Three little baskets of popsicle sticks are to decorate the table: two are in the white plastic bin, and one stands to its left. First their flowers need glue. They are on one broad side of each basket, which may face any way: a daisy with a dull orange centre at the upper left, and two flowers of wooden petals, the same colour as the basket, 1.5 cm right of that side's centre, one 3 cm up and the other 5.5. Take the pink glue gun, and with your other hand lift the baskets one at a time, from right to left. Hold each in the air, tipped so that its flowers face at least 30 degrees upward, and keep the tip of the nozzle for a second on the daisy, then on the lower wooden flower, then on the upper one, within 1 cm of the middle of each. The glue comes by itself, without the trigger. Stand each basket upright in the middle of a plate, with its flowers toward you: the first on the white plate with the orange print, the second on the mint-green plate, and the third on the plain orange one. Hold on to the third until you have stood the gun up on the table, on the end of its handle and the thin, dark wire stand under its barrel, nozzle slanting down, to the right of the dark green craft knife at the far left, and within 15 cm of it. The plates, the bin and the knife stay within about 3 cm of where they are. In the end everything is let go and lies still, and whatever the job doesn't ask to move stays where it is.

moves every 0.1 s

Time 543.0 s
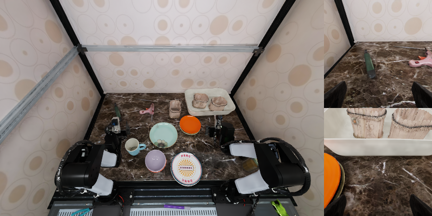C551 R590686366500551586600497502093 L432669358486514598599505513093

L501513513488507508468
L502526525477514517468
L495515548474519523482
L491503561475523525500
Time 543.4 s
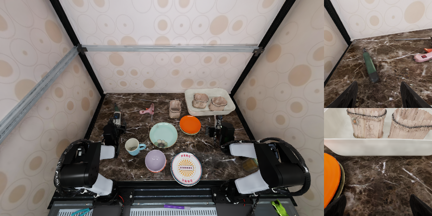C551 R590686366500551586600497502093 L429669369491526596598520504061

L489503565473526525500
L491511562470528524500
L503520551466532522500
L513523542464534520500
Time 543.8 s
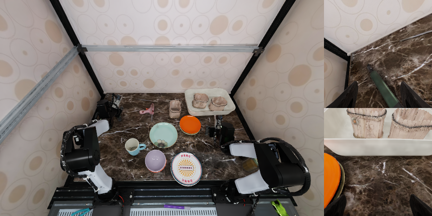C551 R590686366500551586600497502093 L423664392501542591590539481060

L529528522462537517500
L540533505460538515500
L556543482456539512500
L571547468454541510500
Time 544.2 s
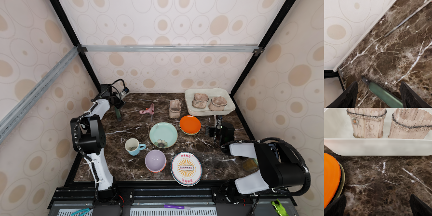C551 R590686366500551586600497502093 L429667406516569571570542443060

L579548461456540508500
L577544459459538507500
L562536464467531505500
L547528469473524503500
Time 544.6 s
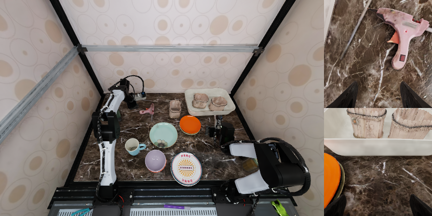C551 R590686366500551586600497502093 L453678405528589536539524411060

L529519475481516501500
L519512482487511500500
L511507482490507499500
L507504484492505499500
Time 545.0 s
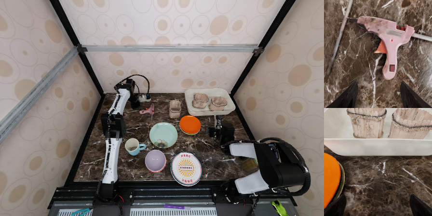C551 R590686366500551586600497502093 L460682403529593524527516405060

L505503484493503498500
L505503487494503498500
L505504488494503498500
L505504489495503498500
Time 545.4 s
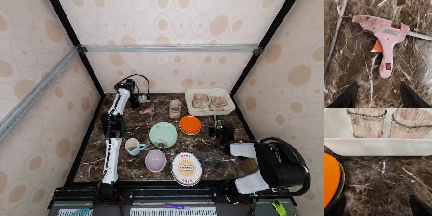C551 R590686366500551586600497502093 L460682402529594520526513404060

L505503491496502498500
L504503493497501498500
L503502495497501499500
L502500497
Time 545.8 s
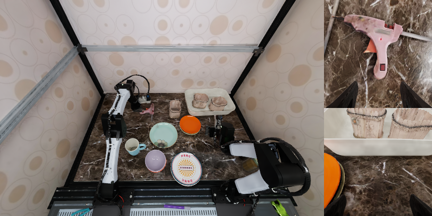C551 R590686366500551586600497502093 L461683400531594517525509404060

L502499500
hold
hold
hold
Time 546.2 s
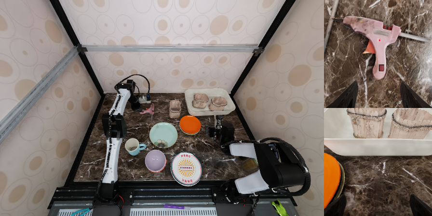C551 R590686366500551586600497502093 L461683399531594516524508403060

hold
hold
hold
hold
hold
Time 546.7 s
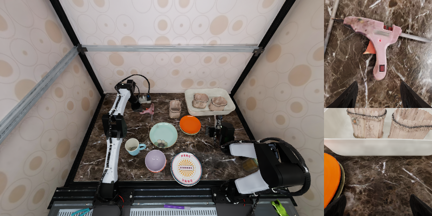C551 R590686366500551586600497502093 L461683400531594516524509403060

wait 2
L504509504502500500500
L509519508504501499500
L511527507502501499500
L513518508504501499500
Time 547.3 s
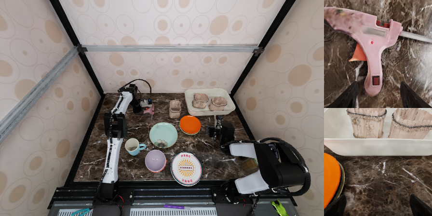C551 R590686366500551586600497502093 L464693399531594513523506403060

L511506512506501499500
L508511507503500499500
L505510504
L504514501
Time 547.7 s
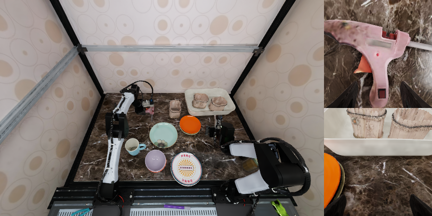C551 R590686366500551586600497502093 L466694401532594516521509403060

L502511500
L502504501
L501501502
hold
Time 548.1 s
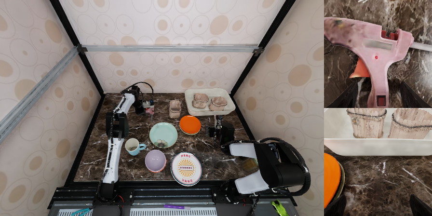C551 R590686366500551586600497502093 L466697401532594516521509403060

hold
hold
hold
hold
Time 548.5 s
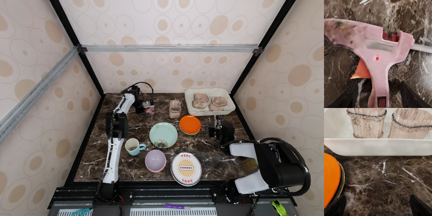C551 R590686366500551586600497502093 L467697401532593516522509403060

L499501498499500501460
L499501498499500501460
L499501499499500501460
L499501499499500501475
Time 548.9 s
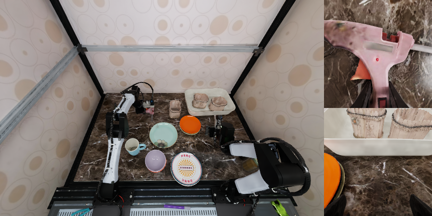C551 R590686366500551586600497502093 L467697401533593516522509403025

L499501499499500501476
L499500499500500501476
R477500498493490512466 L499492498
R454499497487479524466 L499484496
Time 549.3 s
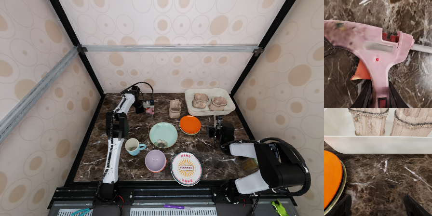C551 R587687365494554584600501506069 L467697401533593516522509403025

R437481505484473533481 L502466495503502498490
R430464512483471538500 L506449495506505496490
R427456513478472539500 L517430486508512490490
R425459507471472538500 L529412481513519483490
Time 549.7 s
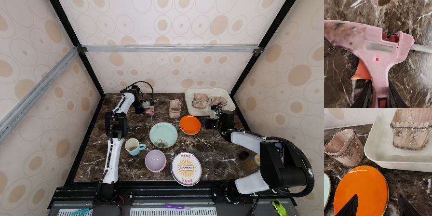C551 R568673374455553572589535529059 L468692398535593513518506402025

R423469501461473536500 L543409469514525476490
R422476494454474533500 L552418454511530472490
R422476492451477529500 L552436451508529473490
R426474491450479525500 L550451453506526474490
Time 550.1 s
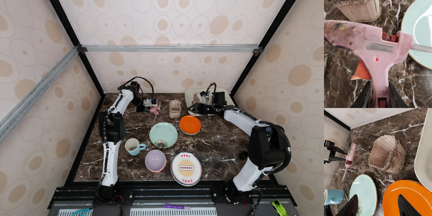C551 R544661381425553540566568532059 L480675386555583507496511401025

R434476493454482520500 L539461461505520478490
R442478493457485516500 L530464469505515481490
R455485491464488511500 L520464483507510486490
R464489491469491508500 L513465493508506488490
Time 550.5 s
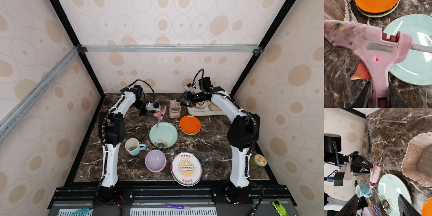C551 R527652386414549515551583520059 L487673377564577497485509402025

R475495490477493506500 L509468497508504491490
R482497492483495505500 L507470498507503492490
R490501490486496503500 L506471498506502492490
R494502490489497503500 L506471498506502492490
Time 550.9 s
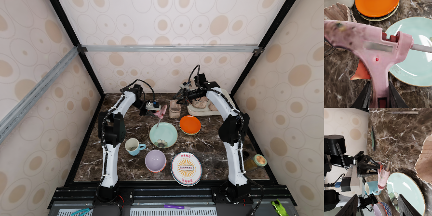C551 R521649387412547505547587511059 L489671377567575498483513402025

R496503489491498502500 L505474498505501493490
R496504490492498502500 L504482499504501495490
R496504491493498502500 L502493500501500497490
R496504491494498502500 L500502501
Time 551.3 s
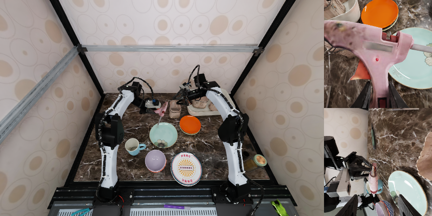C551 R520649386412547503547588508059 L490664376571571500483518403025

R497503493495498502500 L499506501
R498504495496498501500 L498506501
R499503497 L499506501
R499503500 L499506501
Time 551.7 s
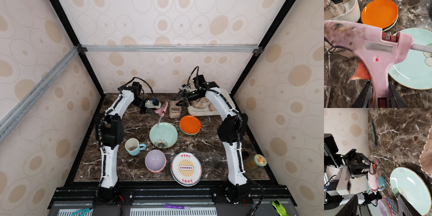C551 R520650384411546500545589505059 L490664376571571500483518403025

L499506501
R500496502 L499505501
R500495501503500501500 L499506500
R500498501 L500505500
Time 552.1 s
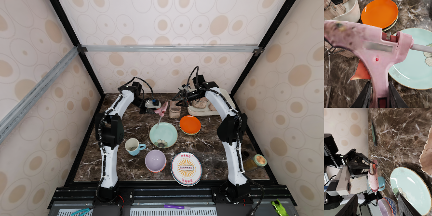C551 R519651384411545499545589504059 L490664376571571500483518403025

L500505500
R500498501 L500504501
R500497500 L499504501
R501496500 L499503501
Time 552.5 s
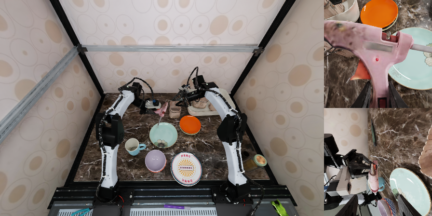C551 R519652385411545499545589504059 L490665376571571499482517403025

R501495499
R501493499
R501493499
R501493499
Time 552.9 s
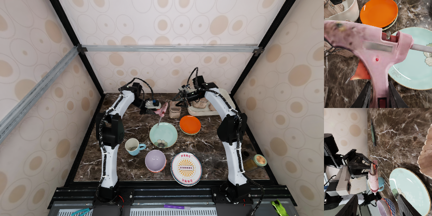C551 R519652384411545499545589505059 L490665376571571499482517403025

R501494499
R500496500
R500498500
hold
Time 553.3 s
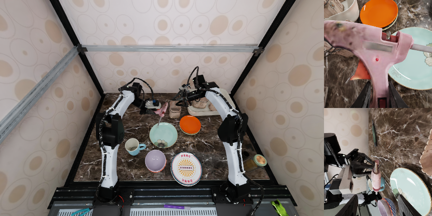C551 R519650384411545500545589506059 L490665376571571499482517403025

hold
R489504503
R477508505500499499500
R467513504
R461521504499498498500
